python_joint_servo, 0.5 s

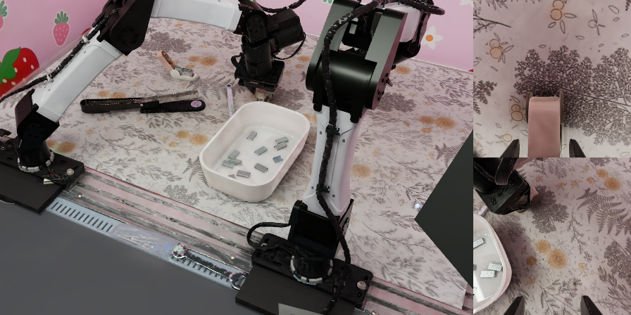R joints -3 94 72 -44 -38 -53, 375 -221 170, 35 60 -72, 85 -52 -2, 45. L joints -44 141 120 -56 -16 -48, 413 -22 35, 34 5 -94, 12 -99 -1, 40. Camera -535 -444 795, 65 34 -69, 45 -89 -2
right.servo_j([-0.045, 1.641, 1.249, -0.762, -0.657, -0.923])
right.gripper.move(0.045)
left.servo_j([-0.769, 2.463, 2.091, -0.980, -0.273, -0.844])
left.gripper.move(0.040)

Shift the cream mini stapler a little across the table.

right.gripper.move(0.044)
left.servo_j([-0.768, 2.468, 2.099, -0.979, -0.266, -0.837])
left.gripper.move(0.012)
